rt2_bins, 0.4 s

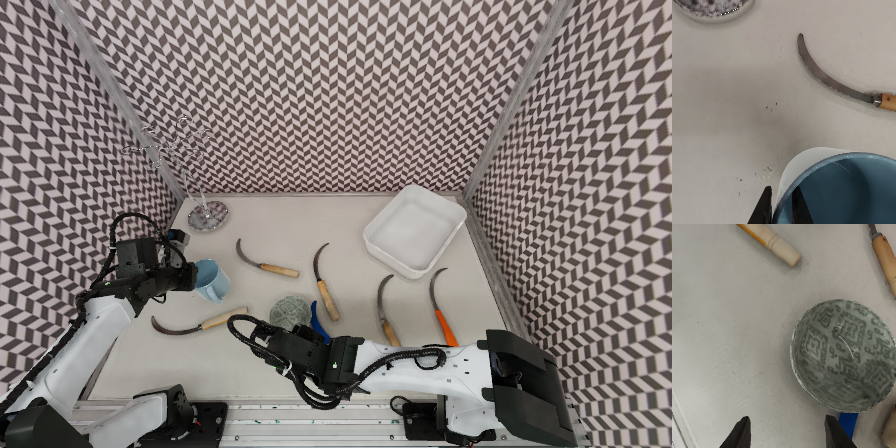R 138 61 129, 42 51 -75, 87 -46 18, 40. L 320 338 153, 64 -3 -77, -4 -100 1, 11. Camera -42 -58 798, 63 1 -78, 0 -100 -1

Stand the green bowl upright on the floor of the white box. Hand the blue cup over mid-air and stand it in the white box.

0 143 144 105 114 131 121 147 128 128 128 128 128 128 255
